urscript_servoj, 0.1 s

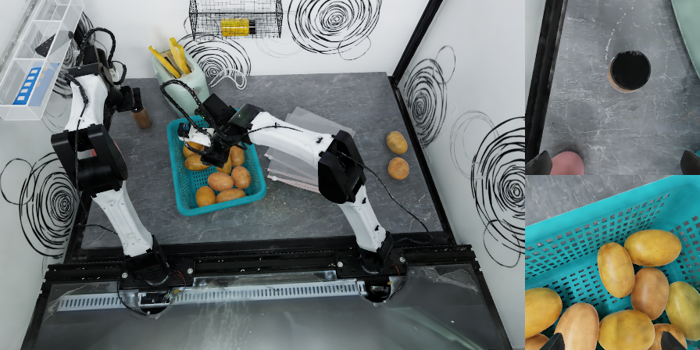R joints 52 126 115 -47 -7 -24, 317 154 145, 22 49 -84, 97 -21 13, 72. L joints 13 117 109 -57 0 2, 479 422 168, 41 8 -91, 20 -98 0, 91. Camera -198 27 901, 49 -3 -87, -5 -100 1
servoj([0.9022, 2.1975, 2.0028, -0.8256, -0.1226, -0.4266]) # right
rq_move(54) # right
servoj([0.2344, 2.0406, 1.9047, -0.9998, 0.0074, 0.0337]) # left
rq_move(0) # left

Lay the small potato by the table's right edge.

servoj([0.9012, 2.1935, 1.9995, -0.8187, -0.1208, -0.4259]) # right
rq_move(52) # right
